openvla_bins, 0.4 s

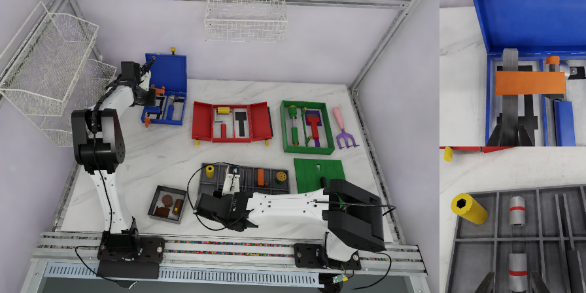R 22 151 826, -6 -19 98, 99 13 8, 32. L -285 -191 999, 3 -8 100, 100 9 -3, 14. Camera 853, 2 -51 -86

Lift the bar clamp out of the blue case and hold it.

128 128 128 128 128 128 90 129 128 128 128 128 128 0
